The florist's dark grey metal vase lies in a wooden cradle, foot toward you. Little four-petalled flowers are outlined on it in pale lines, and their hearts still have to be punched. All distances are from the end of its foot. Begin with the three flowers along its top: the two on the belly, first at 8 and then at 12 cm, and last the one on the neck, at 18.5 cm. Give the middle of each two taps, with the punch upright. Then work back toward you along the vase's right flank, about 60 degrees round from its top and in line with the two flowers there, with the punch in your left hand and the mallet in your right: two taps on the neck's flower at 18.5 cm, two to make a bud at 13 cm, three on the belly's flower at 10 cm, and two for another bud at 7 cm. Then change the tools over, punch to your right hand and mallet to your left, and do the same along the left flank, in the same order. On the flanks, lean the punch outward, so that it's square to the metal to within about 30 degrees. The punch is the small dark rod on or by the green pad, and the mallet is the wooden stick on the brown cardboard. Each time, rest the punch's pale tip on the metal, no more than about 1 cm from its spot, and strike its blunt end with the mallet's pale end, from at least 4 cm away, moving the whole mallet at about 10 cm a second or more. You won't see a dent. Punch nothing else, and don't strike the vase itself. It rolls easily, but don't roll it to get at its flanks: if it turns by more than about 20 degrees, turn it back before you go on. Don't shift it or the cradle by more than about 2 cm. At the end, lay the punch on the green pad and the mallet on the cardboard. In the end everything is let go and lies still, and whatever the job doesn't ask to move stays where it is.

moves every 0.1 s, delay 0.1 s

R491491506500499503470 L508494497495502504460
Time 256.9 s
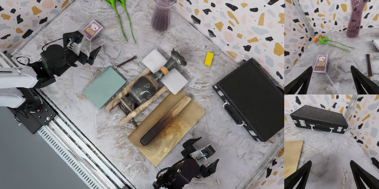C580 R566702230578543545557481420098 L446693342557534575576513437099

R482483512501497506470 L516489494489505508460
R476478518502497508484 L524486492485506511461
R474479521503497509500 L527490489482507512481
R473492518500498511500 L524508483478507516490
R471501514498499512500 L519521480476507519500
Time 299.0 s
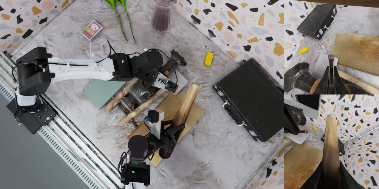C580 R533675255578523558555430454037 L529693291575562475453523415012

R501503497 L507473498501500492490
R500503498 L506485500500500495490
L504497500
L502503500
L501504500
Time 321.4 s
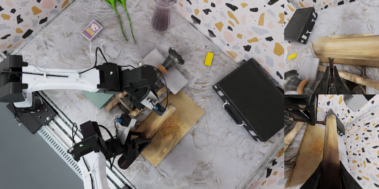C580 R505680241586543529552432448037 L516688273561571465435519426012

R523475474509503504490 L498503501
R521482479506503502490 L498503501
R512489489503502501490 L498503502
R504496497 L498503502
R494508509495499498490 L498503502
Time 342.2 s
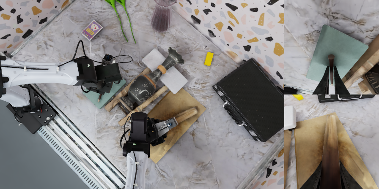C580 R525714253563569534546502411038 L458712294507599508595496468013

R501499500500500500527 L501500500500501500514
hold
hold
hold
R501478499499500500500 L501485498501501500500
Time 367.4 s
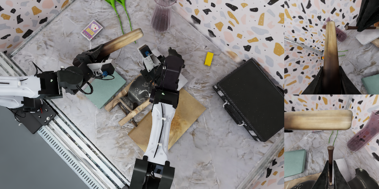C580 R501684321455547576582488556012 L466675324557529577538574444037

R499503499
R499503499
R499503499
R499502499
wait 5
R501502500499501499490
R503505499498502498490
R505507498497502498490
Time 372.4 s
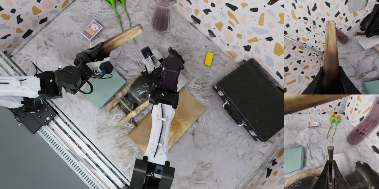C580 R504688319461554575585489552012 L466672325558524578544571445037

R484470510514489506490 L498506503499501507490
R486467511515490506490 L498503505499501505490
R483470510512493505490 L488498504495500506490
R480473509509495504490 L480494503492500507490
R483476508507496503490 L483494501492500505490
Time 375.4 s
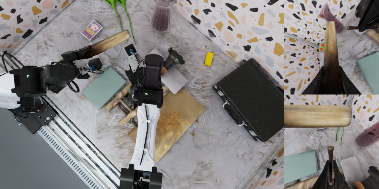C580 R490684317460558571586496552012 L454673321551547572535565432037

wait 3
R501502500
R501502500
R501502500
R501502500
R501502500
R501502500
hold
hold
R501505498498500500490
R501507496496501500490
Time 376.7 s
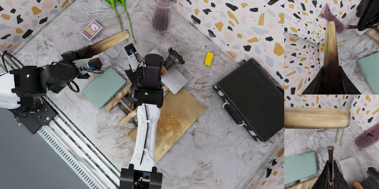C580 R490684318460558571585495552012 L454673321551547572535565433037

R501509495495501500490
R502511494494502500490
R504514493493503499490
R504514493493503498490
R505515493493503498490
R506514492493503497490
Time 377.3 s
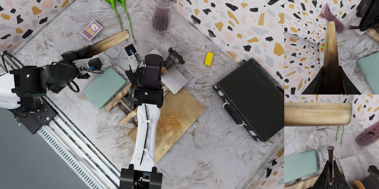C580 R490685317461560570586497551012 L454673321551547572535565433037

R507515492493503497490
R507515492493504497490
R507515492493504497490
R506515492493504497490
R506516491492503497490
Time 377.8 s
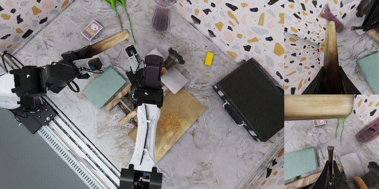C580 R491687315463564568587497550012 L454673321551547572535565433037

R507516490492503497490
R509518488491504496490
R509521487490504496490
R500500500500500500490
R500500500
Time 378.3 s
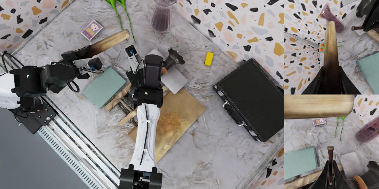C580 R491687315464564568587496550012 L454673321551547572535565433037

hold
hold
R501502499499501499490 L506511491498502500490
R502504498 L513521482497505500490
R502504498 L513522482497505500490
R503504498 L512529479496505501490
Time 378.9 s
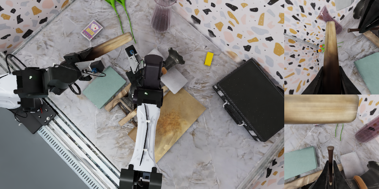C580 R491687315464564568587496550012 L457674318553547570533565431037

R502504498 L511534478495505501490
R502504498 L508531480496504501490
R502504498498501499490 L496513497498500501490
R502504497 L486497511499497501490
R502505497 L482490515500497502490
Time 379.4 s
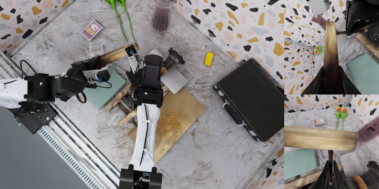C580 R491687315464565568587496550012 L461679314556548568532563429037

R502504497 L478480521501495502490
R502504497 L479474521502495502490
R502504497 L484479516501497502490
R502504497 L489490507
R502504497 L493502500499501504490
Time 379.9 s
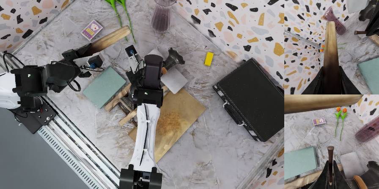C580 R491687315464565568587496550012 L455670323551544574540564435037

R502504497 L501518488497505505490
R501504497 L508528479496507504490
R501504497 L512536475495508505490
R501504497 L515544471494509505490
R501504497 L514545471494508504490
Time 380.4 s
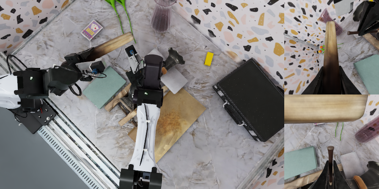C580 R491687315464565568587496550012 L458674318554546571534565432037

R501504497 L510534478494506501490
R501504498 L498511496497500499490
R500504498 L488495509499498500490
R500504498 L484489514499497501490
R497499502501499502490 L480480520501495501490
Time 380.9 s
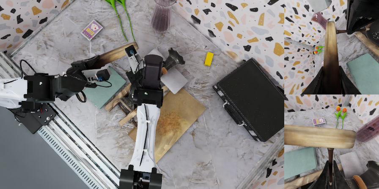C580 R492687315465565568587495549012 L460679315555548569533563430037

R494493505504498503490 L479474522502495501490
R494493505504498503490 L484481515501497502490
R490486508508495504490 L484490502498497503490
R485479510512493506490 L483498490494497504490
R480479505513490505490 L479504481493493504490
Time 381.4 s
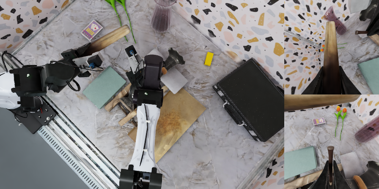C580 R491687315464564568587495550012 L454670322550545574540564434037

R475477501514488504490 L476505475493490503490
R478477501512489503490 L478507481495491502490
R479477498512489503490 L476509485498490502490
R477479498512489502490 L475509488500489502490
R476479496512488502490 L476507487501489501490
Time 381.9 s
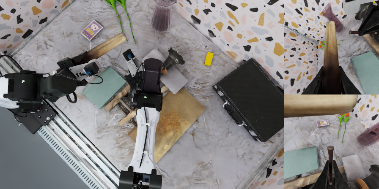C580 R489687313459560569583493555012 L451670313547549574543560433037

R477480499510490502490 L479506492501491502490
R480482499509491502490 L481506496502491502490
R482483500508492501490 L483507497503493503490
R483484499508493501490 L485507496504494503490
R484485499507493501490 L485507496504494503490
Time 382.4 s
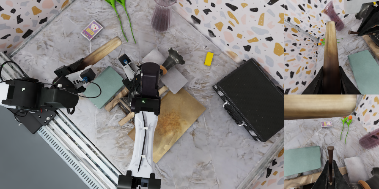C580 R486686311456558569580490559012 L449671308545548576549558435037

R484486499506493501490 L485508497505494504490
R485487499506494501490 L484508497505494505490
R486487499506494502490 L484507499505495505490
R487487500505495502490 L484505502505495505490
R488487502505495503490 L485503505504496505490
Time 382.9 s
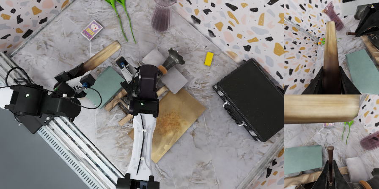C580 R484686309456558568578487561012 L449673304544546577552557436037

R488487503505496503490 L486503506505496506490
R489487503505496503490 L486503506505497506490
R489487503505496503490 L486503506505497507490
R490487503505496503490 L487504505504498507490
R492487504505497502490 L489504503503498506490
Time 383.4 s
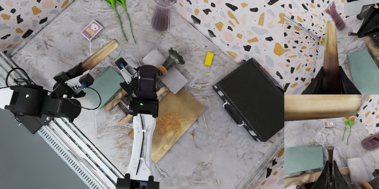C580 R483686308454558567577488563012 L447672305542545579553558439037

R495488505505498501490 L492504502502499505490
R498490504504499501490 L495504501501500503490
R499492504503500500490 L498503500
R500494503 L499503500
R501497502 L499502500
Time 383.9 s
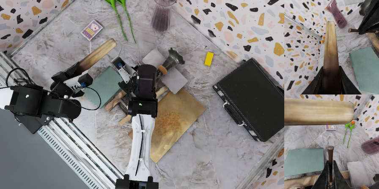C580 R481684309451554568575487564012 L445673306539545580552561440037

R501498501 L500502500
R501499501
R501499501
R501499501
R501499501
R501499501
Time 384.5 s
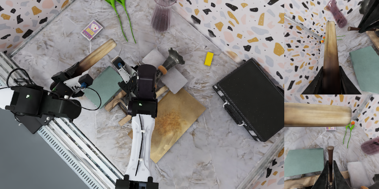C580 R481684309451554569575487564012 L445673306539545580551562441037

R501499501
R501499501
hold
R501499501
hold
hold
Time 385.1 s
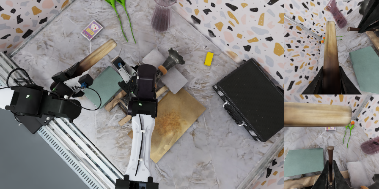C580 R481684309452554569576486564012 L445673306539545580551562440037

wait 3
R501503499498500500490
R502505497497501500490
R502507496496501500490
R503511494494502499490
R505513494494502498490
R505513494494502498490
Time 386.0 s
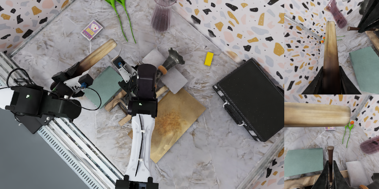C580 R482684309453555569576486563012 L445673306539545580551562440037

R505512494494502498490
R505512494494502498490
R506513494494502497490
R506513494494502497490
R506513494494502497490
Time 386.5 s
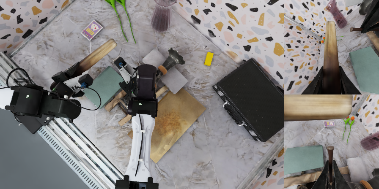C580 R483686308456559567578488562012 L445673306539545580551562440037

R506513493494502497490
R507514493494503497490
R508516492493503496490
R509518490492503496490
R500500500500500500490
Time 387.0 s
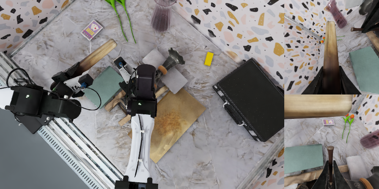C580 R484686308459561567579487560012 L445673306540545580551562440037

hold
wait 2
R502502499499500499490 L508511494500502501490
R503504498 L517522487500504503490
R503504498498501499490 L517522487500504503490
R503504498 L521525483499504503490
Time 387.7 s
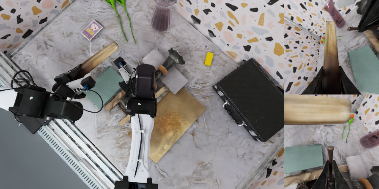C580 R484686308459562567579487560012 L447676304540546579548563439037

R503504498 L523525481499504501490
R503504498 L520521483499504500490
R503504498 L505502497499500497490
R502505497 L493488506497499497490
R502505497 L488482510497498497490
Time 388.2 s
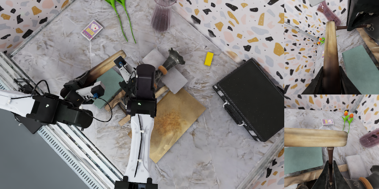C580 R484686308460562568580487559012 L452682300541545579546565439037

R501505497 L481475517499496497490
R501505497 L476472522500494500490
R501504497 L480478518501495502490
R501504497 L488486510501497503490
R500504497 L497492503
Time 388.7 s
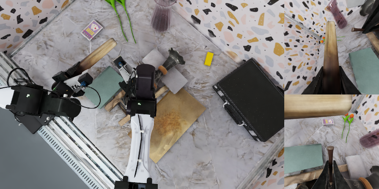C580 R484686308460562567579486560012 L445674306540544580553560440037

R500504497 L508505494500502503490
R500504498 L517515486500504503490
R501504498 L522522481500506504490
R500504498 L526527477499506502490
R500504498 L526528477499505501490
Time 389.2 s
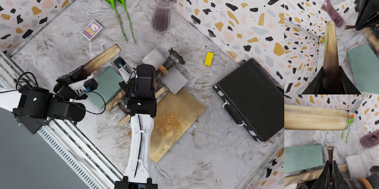C580 R484686308460562567579486560012 L448678303540546579546564439037

R500504498 L520522483499503500490
R501504498 L504503498499499497490
R500504497 L493490506497499497490
R500504497 L487483510497498497490
R500504498 L481475517498496498490
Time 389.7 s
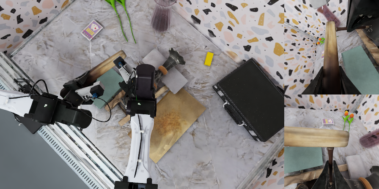C580 R484686308460562567579486560012 L452681301543545578548563438037

R500504498 L476473522500494500490
R500504498 L479478519501495502490
R500504498 L488484511501498502490
R500504498 L496490504
R500504498 L508504493500502503490
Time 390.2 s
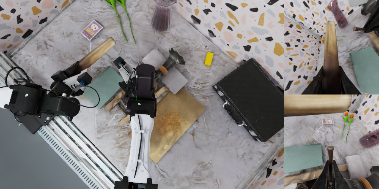C580 R484686308460562567579486560012 L444673307540544580553560441037

R500504498 L517515485500504504490
R500503498 L523523480500505504490
R500503498 L527527477499506502490
R500503498 L527527477498505500490
R500503499 L521520483498503499490
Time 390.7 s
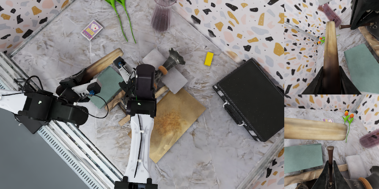C580 R484686308460562567579486560012 L450681301541547578544565438037

R500503499 L505502498499499497490
R500503499 L494490505497499497490
R500503499 L488483509497499497490
R496497502502498501490 L481475516498496498490
R493492504504497503490 L475473522500494500490
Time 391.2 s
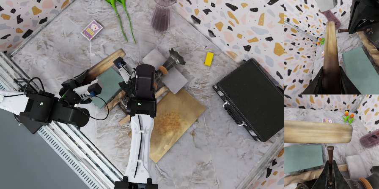C580 R484687308460562567579486560012 L451679301543545578550561438037

R493491505504497503490 L480480518501495503490
R489485507507495505490 L484486508499497502490
R486478510510493506490 L487492499497499500490
R483480507510491505490 L486499491494498498490
R481481505509489503490 L484503486492497495490
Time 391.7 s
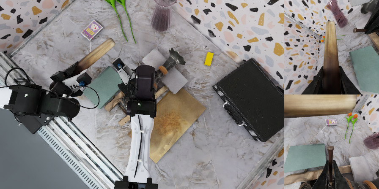C580 R481687306454561564576490564012 L443674306539546580553560440037

R485481507509491501490 L489503487493497496490
R486483505509491499490 L490504488494496496490
R486483505509491499490 L490503489495495496490
R485483505508490498490 L492503488496495496490
R486482507509492499490 L493501492497495497490
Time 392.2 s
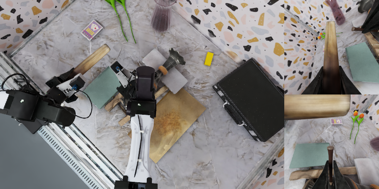C580 R479689303449562559572494569012 L439677300541550577557552436037

R487482508509493498490 L495501495498495498490
R490482509509494498490 L496500495499496499490
R491483509509495498490 L498501494499497499490
R492483509508495497490 L498501493
R493483509508495497490 L497501494500497499490
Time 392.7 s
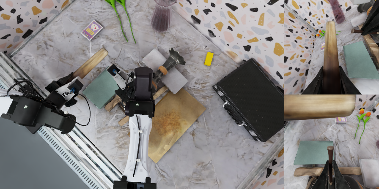C580 R476691300447565554568495573012 L438679297540551576560548436037

R494483509508496497490 L497501495
R495481512509497498490 L497499497
R497480514510498498490 L497497500
R498479515510498498490 L498495501
R498479515510498498490 L498495501502499502490
